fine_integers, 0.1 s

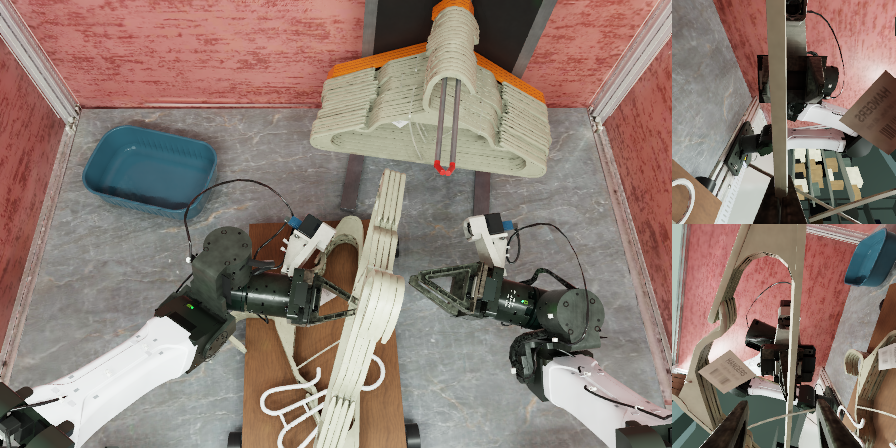R 259 -117 249, 23 97 11, 24 5 -97, 50. L 225 -25 238, -12 -99 -10, -21 -7 97, 4. Camera 10 7 913, 45 -1 -89, -1 -100 1
25900,-11747,24946,-14733,99,-3714,5040,22523,-2475,23770,16513,-2707,642,432

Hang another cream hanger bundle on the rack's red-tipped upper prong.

25757,-11558,24549,-14829,-9,-3471,4946,22035,-2425,23917,16434,-2830,548,0
